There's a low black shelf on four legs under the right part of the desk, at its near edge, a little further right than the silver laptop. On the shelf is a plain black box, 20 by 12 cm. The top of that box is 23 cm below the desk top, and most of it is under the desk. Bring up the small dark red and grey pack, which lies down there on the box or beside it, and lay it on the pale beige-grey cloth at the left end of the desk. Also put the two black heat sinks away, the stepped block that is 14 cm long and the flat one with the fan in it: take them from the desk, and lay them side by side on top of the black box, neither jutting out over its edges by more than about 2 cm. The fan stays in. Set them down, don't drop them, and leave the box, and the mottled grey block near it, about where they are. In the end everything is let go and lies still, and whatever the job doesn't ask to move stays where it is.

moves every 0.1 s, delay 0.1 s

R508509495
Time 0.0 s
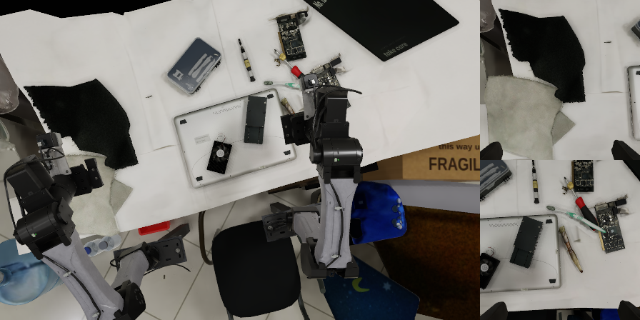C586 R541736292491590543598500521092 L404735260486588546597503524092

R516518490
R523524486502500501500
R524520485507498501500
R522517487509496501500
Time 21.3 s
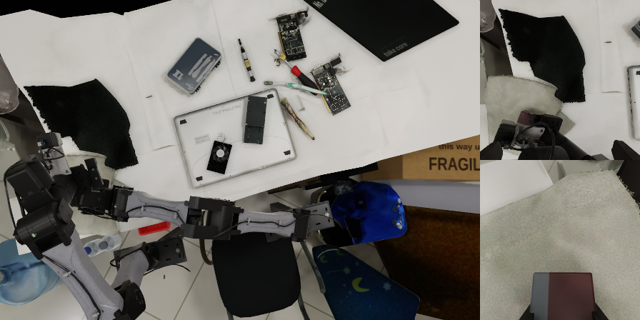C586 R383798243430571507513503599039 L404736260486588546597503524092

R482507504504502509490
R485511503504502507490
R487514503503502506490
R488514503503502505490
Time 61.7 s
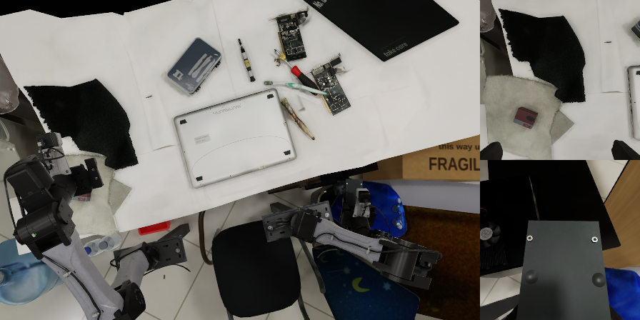C586 R598842240502573569600499498057 L404736260486588546597503524092

R489502512506498505490
R490502511506499505490
R489502511506498505490
R490501511506498505490
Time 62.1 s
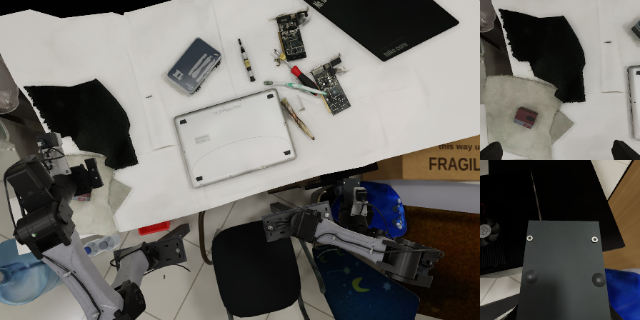C586 R597845240502573569600498500057 L404736260486588546597503524092

R492499511506499505490
R493496510505499505490
R493494510505499505490
R492493509506500505490
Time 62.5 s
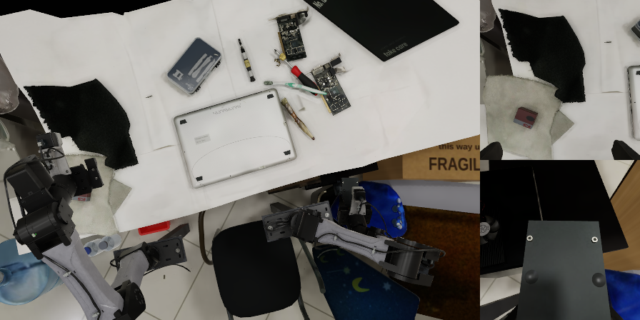C586 R596847241501573569600498501057 L404736260486588546597503524092

R492493509506500506490
R492493509506500506490
R492493509506500506490
R490493509506500506490
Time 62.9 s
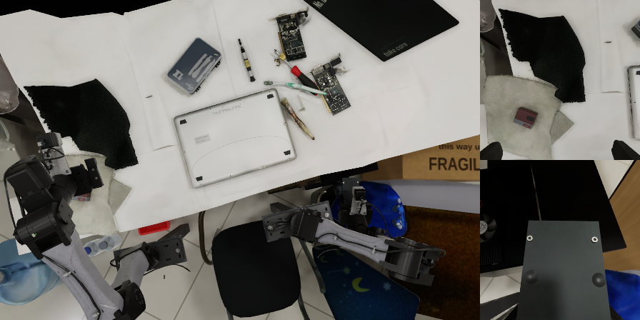C586 R597847241501573568600497502057 L404736260486588546597503524092

R489493508506501506490
R490494507504501505490
R493496504503500504490
R495497503502500503490
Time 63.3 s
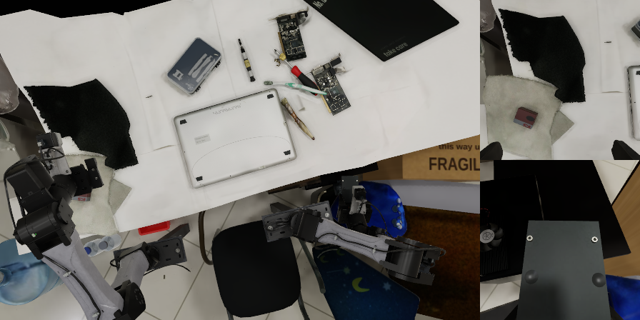C586 R596846243499570571600500501057 L404736260486588546597503524092

R497499501
hold
hold
hold
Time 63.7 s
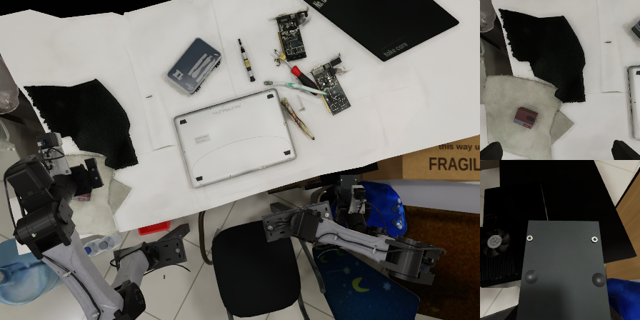C586 R594845243497569573600503501057 L404736260486588546597503524092

R502501499
hold
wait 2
R505502506500501499490
R510505512
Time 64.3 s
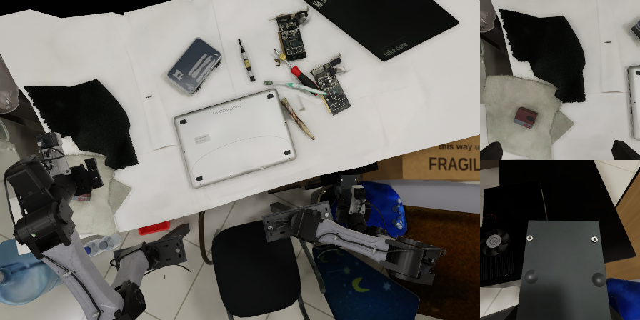C586 R594845243497569573600503501057 L404736260486588546597503524092

R512509521501500498490
R514513526500500497490
R511517527500498496490
R507519526500497495490
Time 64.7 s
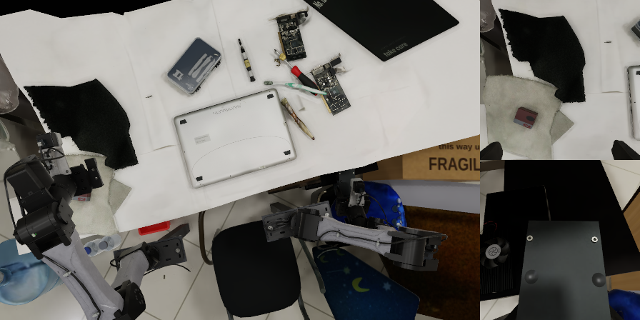C586 R594847249493568573600505506057 L404736260486588546597503524092

R502521524500496495490
R499521522501495495490
R497519522501495494490
R497518521501495494490
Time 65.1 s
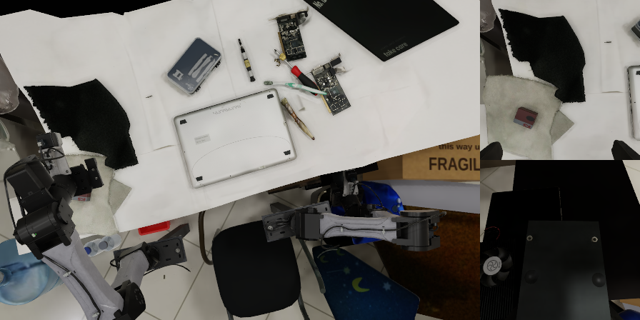C586 R588855258484568571599506516057 L404736260486588546597503524092

R504511515501497493490
R505508515501499494490
R506506515502500494490
R506505514502501495490
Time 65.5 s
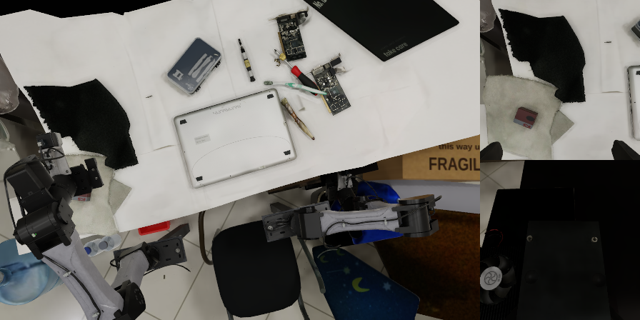C586 R585859262480569570597506522057 L404736260486588546597503524092

R503504514502501496490
R505502513502502496490
R505501513502503496490
R504501511501503496490
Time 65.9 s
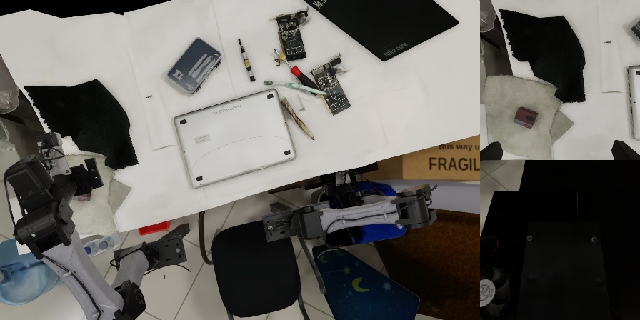C586 R584861266480569570597504524057 L404736260486588546597503524092

R503502510501503497490
R504503508502502496490
R504504506502502496490
R504504504502502496490
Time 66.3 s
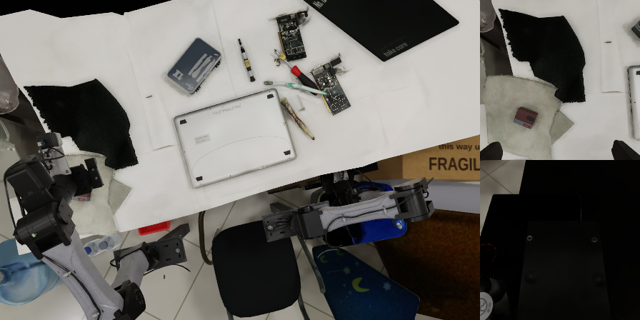C586 R582863268479569569597505524057 L404736260486588546597503524092

R507502504502502496490
R509500504502501496490
R510499504502501495490
R509499504502501495490
